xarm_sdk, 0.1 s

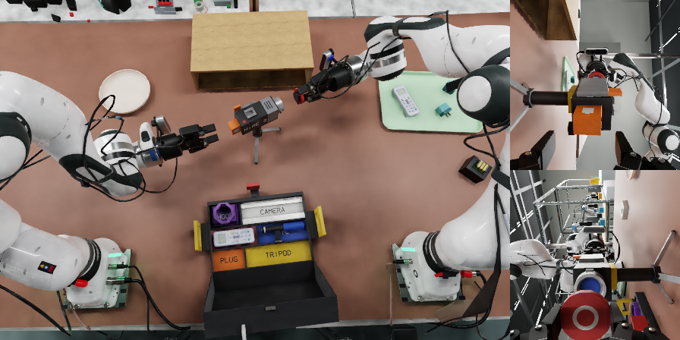R 491 -136 194, -45 89 -1, 0 -1 -100, 52. L 368 139 186, 31 -95 0, 0 0 100, 65. Camera -57 17 1048, 33 0 -94, -2 -100 0
right.set_servo_cartesian([490.9, -135.7, 194.0, -90.4, 0.0, 26.6])
right.set_gripper_position(492)
left.set_servo_cartesian([367.9, 139.0, 185.6, 90.2, 0.1, 18.1])
left.set_gripper_position(617)

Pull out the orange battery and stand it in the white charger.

right.set_servo_cartesian([488.3, -131.1, 193.8, -90.3, 0.0, 26.6])
right.set_gripper_position(107)
left.set_servo_cartesian([371.2, 130.0, 185.4, 90.3, 0.2, 18.2])
left.set_gripper_position(616)
